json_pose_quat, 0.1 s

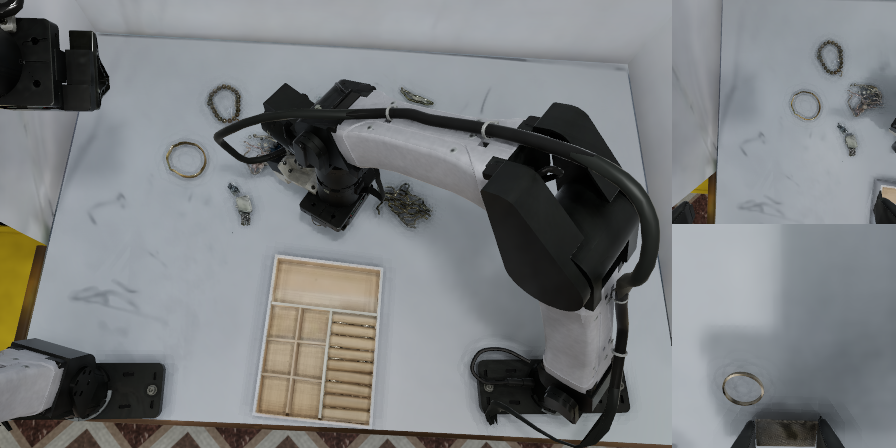R 245 -27 14, -6 -5 -100, 84 -54 -2, 30. L 272 254 307, 44 0 -90, -1 -100 0, 92. Camera -1 2 702, 32 -3 -95, -1 -100 3
{"right": {"position": [0.245, -0.027, 0.014], "rotation": [0.007, 0.878, 0.478, -0.037], "gripper": 0.030}, "left": {"position": [0.272, 0.254, 0.307], "rotation": [0.000, 0.974, -0.005, 0.228], "gripper": 0.092}}

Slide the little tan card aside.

{"right": {"position": [0.261, -0.032, 0.023], "rotation": [0.006, 0.837, 0.547, -0.009], "gripper": 0.024}}
